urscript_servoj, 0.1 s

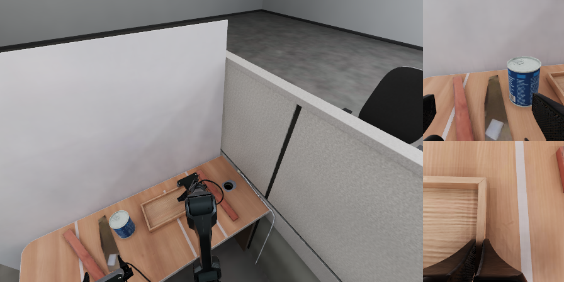R joints -25 107 -53 32 18 -50, 385 -254 24, 47 1 -88, 2 -100 0, 8. L joints 4 1 -2 -6 19 12, 181 165 171, 97 8 -24, 6 -99 -11, 100. Camera -177 -71 973, 63 -36 -69, -49 -87 0
servoj([-0.4355, 1.8740, -0.9243, 0.5623, 0.3059, -0.8673]) # right
rq_move(235) # right
servoj([0.0674, 0.0231, -0.0313, -0.1133, 0.3373, 0.2092]) # left
rq_move(0) # left

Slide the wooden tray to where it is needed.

servoj([-0.4424, 1.8918, -0.9611, 0.5399, 0.3333, -0.8458]) # right
rq_move(255) # right
